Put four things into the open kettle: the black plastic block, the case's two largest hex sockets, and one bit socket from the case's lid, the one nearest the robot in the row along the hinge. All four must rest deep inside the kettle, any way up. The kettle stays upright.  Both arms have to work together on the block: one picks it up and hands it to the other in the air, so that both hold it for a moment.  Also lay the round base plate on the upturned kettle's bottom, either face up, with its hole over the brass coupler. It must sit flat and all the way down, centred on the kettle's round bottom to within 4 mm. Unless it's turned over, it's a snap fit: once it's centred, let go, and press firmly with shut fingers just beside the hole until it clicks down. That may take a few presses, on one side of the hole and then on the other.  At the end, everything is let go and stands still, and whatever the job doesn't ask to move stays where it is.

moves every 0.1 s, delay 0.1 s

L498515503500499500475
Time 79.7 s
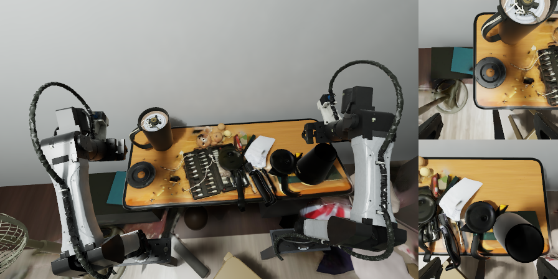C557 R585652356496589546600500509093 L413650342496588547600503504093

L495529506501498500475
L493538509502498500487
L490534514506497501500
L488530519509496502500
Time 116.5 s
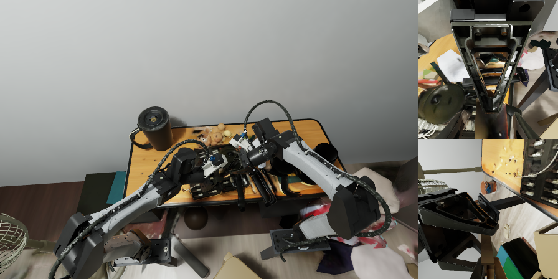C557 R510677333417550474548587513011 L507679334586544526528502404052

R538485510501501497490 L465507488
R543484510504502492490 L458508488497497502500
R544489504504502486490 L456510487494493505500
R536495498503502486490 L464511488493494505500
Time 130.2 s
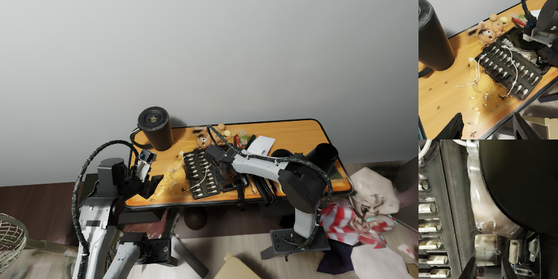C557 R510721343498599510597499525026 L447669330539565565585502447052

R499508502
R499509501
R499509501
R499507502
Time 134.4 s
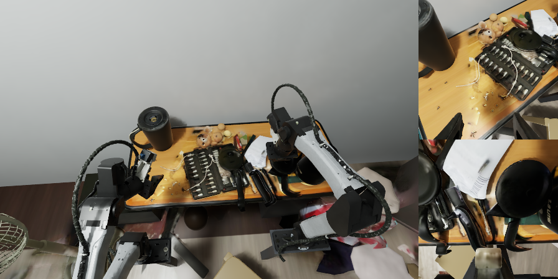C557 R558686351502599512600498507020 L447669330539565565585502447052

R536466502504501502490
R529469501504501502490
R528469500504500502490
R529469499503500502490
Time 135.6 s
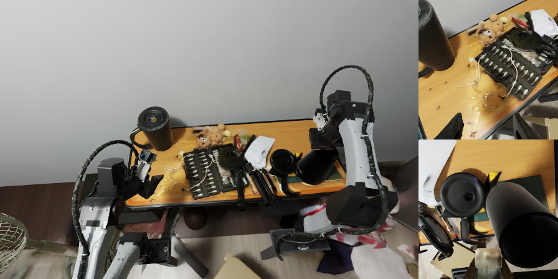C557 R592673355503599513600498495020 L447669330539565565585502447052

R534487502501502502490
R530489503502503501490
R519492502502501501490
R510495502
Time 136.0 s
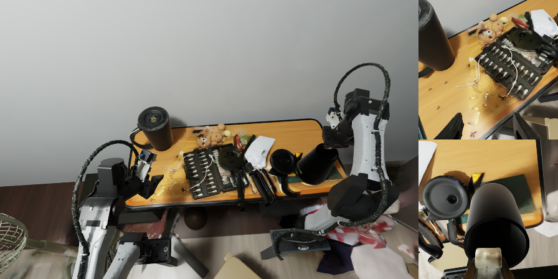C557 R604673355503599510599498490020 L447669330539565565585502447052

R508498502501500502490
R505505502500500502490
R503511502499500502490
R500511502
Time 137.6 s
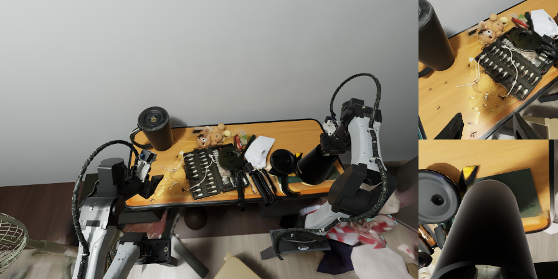C557 R606686355501600504600500491020 L447669330539565565585502447052

R499495499
R499494499
R499494500
R499494500
R500494501
R500494501
R500495501
R500496500
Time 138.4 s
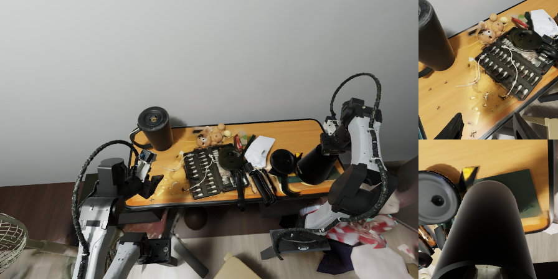C557 R607686356501600504600499491020 L447669330539565565585502447052

R499497500
R499497499
R499498500
hold
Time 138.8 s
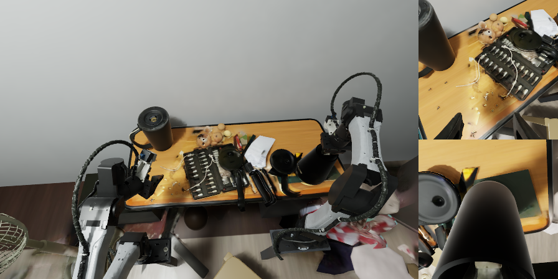C557 R607685356501600504600499490020 L447669330539565565585502447052

hold
hold
hold
hold
hold
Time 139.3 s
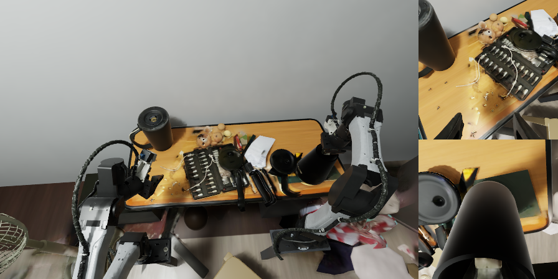C557 R607685356501600505600499490020 L447669330539565565585502447052

hold
R500500500499500500514
R500500500499500500511
R500500500499500500509
hold
R500502499
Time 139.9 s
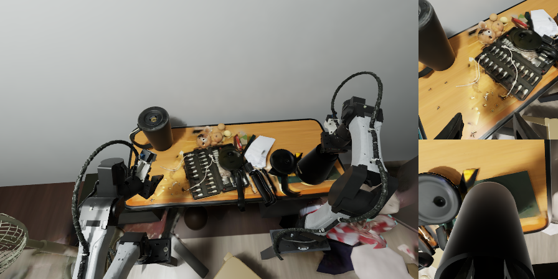C557 R606684356501600505600499490031 L447669330539565565585502447052

R500502499
R500502500
R501502500
R501482500503500500500
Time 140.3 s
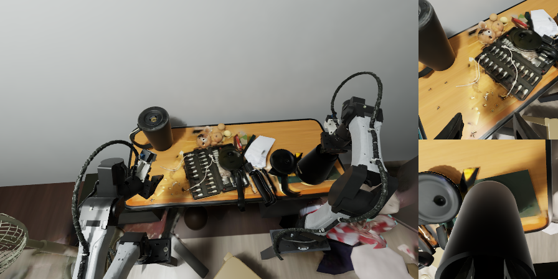C557 R606684356501600505600499490031 L447669330539565565585502447052

R501462501506500500500
R498460500507500500500
R495470497506500500500
R489486491
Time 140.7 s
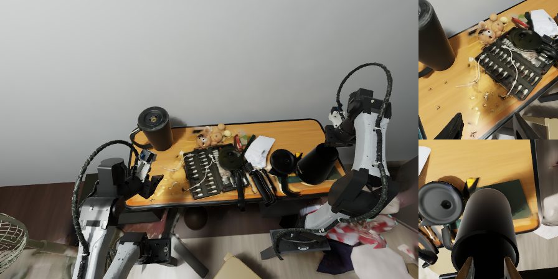C557 R607673357503599513599498490031 L447669330539565565585502447052

R488490491500499502500
R477491493501497502500
R468491492502495501500
R459496489502495501500
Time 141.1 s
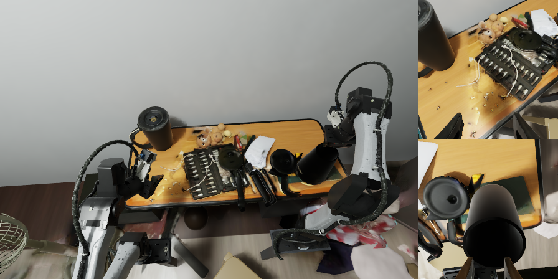C557 R602671356502599512600499493031 L447669330539565565585502447052

R456502486501495501500
R457508485499497501500
R473508491
R475511492500501500500
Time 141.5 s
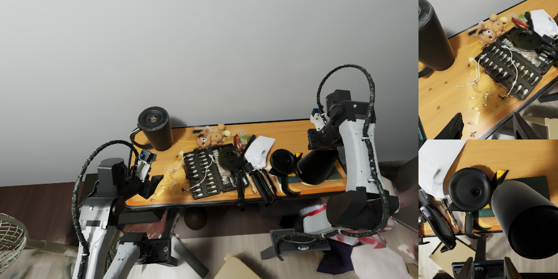C557 R587670352500599513600500502031 L447669330539565565585502447052

R473514492500501500500
R464517490501499500500
R474512495
R476512497503501499500
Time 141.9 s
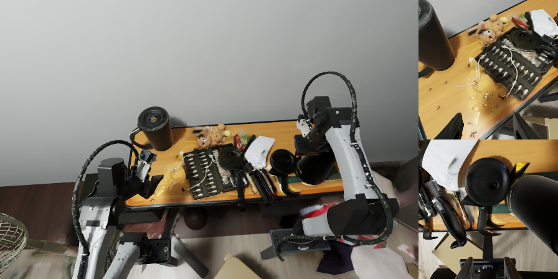C557 R576674348499599511600501506031 L447669330539565565585502447052

R473514498503502499500
R465518495502500499500
R475514497
R477513498503502500500
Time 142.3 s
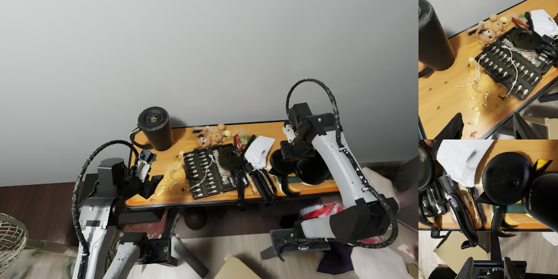C557 R565678346499599510600500510031 L447669330539565565585502447052

R474514498504502500500
R466518495503500500500
R475514497503501500500
R476514499503502500500
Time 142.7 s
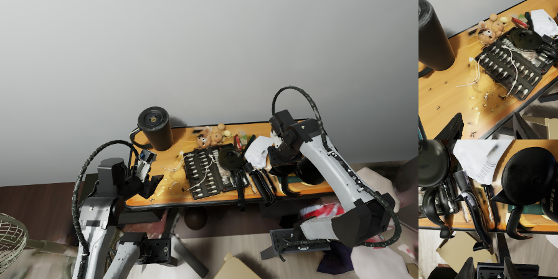C557 R555682343498599511599501513031 L447669330539565565585502447052

R473516499503502499500
R465520496503500499500
R474518498
R475519500501502499500
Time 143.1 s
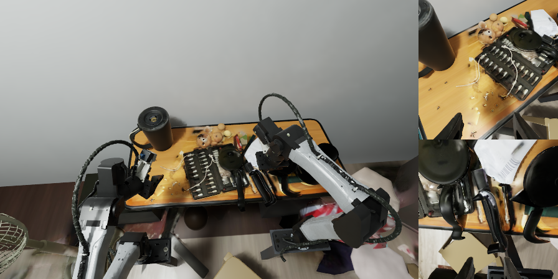C557 R545685341497599512599501516031 L447669330539565565585502447052

R472519500502502499500
R464523497502500498500
R474519499
R475519500502502499500
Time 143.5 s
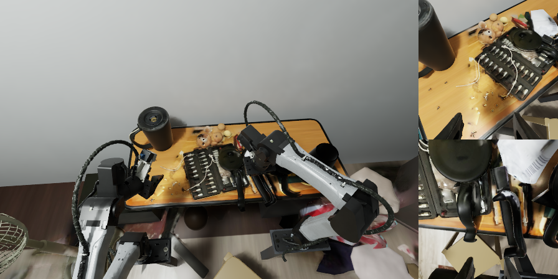C557 R534690338497599512598501519031 L447669330539565565585502447052

R473520500502502499500
R465523497502500499500
R473519498
R473516501503501500500
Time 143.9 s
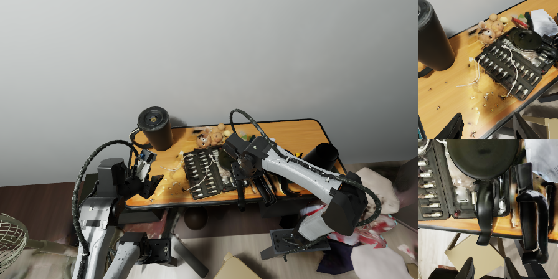C557 R525695336497599511598500521031 L447669330539565565585502447052

R470515501503501500500
R461518499503499500500
R469514501503500500500
R470513502504500501500
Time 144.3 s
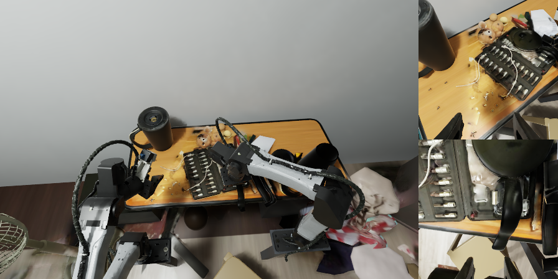C557 R515700333498599511597500523031 L447669330539565565585502447052

R468513503504500501500
R461517500504499500500
R470515501503499500500
R477517502
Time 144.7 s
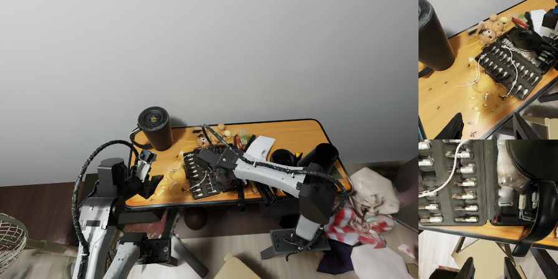C557 R503705331497599512596500526031 L447669330539565565585502447052

R482517504503501501500
R481519504502500500500
R484521504
R489520505
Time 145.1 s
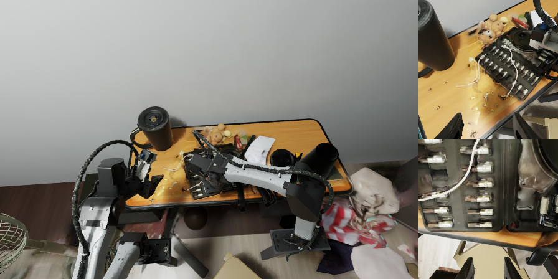C557 R499709330498599511596499527031 L447669330539565565585502447052

R493517505501501501500
R496516504
R499518502
R500520501499500498500
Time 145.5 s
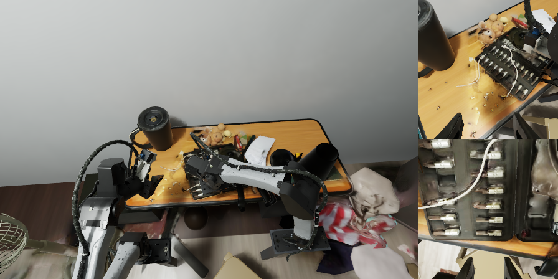C557 R496712331496599512596501526031 L447669330539565565585502447052

R501521500
R501521500498500497500
R502518500
R503514500
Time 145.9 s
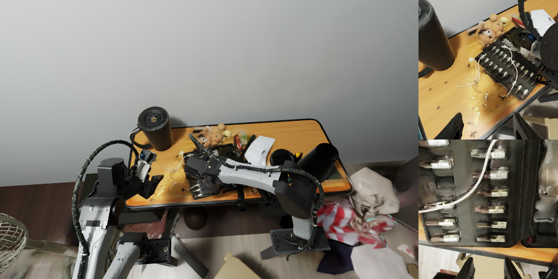C557 R495715331497599511596500526031 L447669330539565565585502447052

R503511500
R503510500
R504511500
R504511500
R504510500
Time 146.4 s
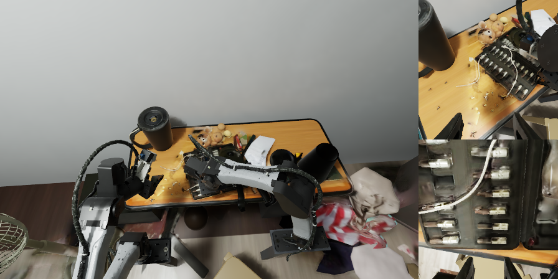C557 R495716331497599511596500526031 L447669330539565565585502447052

R503507500
R501503501
hold
hold
